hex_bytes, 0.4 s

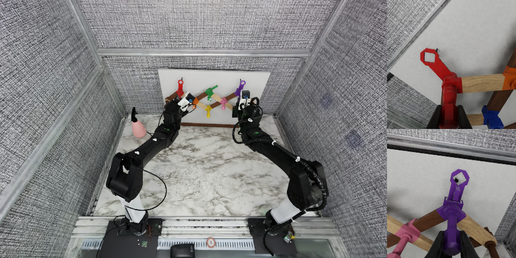R 242 534 629, 5 -3 100, 99 -13 -6, 19. L -76 543 650, 6 -1 100, 73 68 -4, 19. Camera 886, 0 77 64, 100 0 0

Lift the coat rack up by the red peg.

8008088057F7807812FFF800804805800800800F07
